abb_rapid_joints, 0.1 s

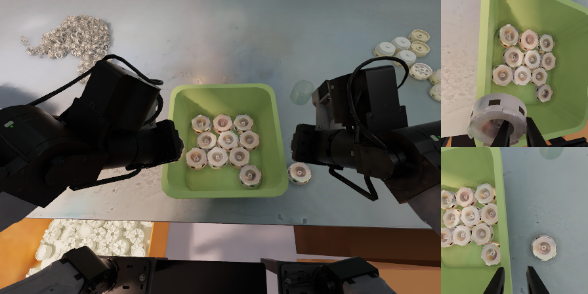R joints 14 64 55 -51 1 19, 269 -180 173, 48 12 -87, -4 -99 -16, 26. L joints -34 67 61 -51 1 -45, 249 86 194, 43 -29 -85, 10 -92 37, 19. Camera 63 -16 578, 43 2 -90, 3 -100 -1
T_ROB_R: MoveAbsJ [14.0,64.4,55.4,-51.0,0.9,18.7], vmax, fine, tool0;
T_ROB_R: g_MoveTo 25.7;
T_ROB_L: MoveAbsJ [-34.0,67.2,60.8,-51.4,0.6,-45.2], vmax, fine, tool0;
T_ROB_L: g_MoveTo 19.3;

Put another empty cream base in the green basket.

T_ROB_R: MoveAbsJ [2.8,71.5,52.1,-48.5,1.0,-8.6], vmax, fine, tool0;
T_ROB_R: g_MoveTo 30.5;
T_ROB_L: MoveAbsJ [-44.5,78.6,66.5,-52.0,0.5,-45.2], vmax, fine, tool0;
T_ROB_L: g_MoveTo 6.0;
